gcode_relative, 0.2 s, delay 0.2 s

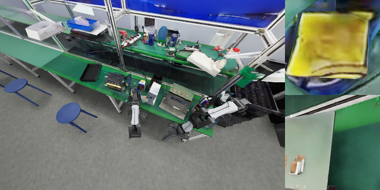R 285 -356 276, 67 37 -64, -3 -85 -52, 60. L 165 341 57, 58 47 -67, 63 -78 0, 95. Camera -297 22 956, 49 22 -84, 40 -92 -1

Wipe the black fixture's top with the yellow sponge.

T2 G91 G1 X6.2 Y4.0 Z-3.9 A0.3 B-0.4 C-0.2 S94.6
